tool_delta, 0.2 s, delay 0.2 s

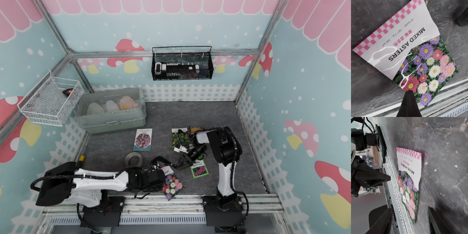R 28 846 296, -72 46 -52, 35 89 30, 50. L -82 845 203, 35 92 19, 94 -35 -2, 0. Camera 889, 0 78 62, 100 0 0

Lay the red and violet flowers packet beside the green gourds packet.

R490495506503497503501 L505499502499503500500
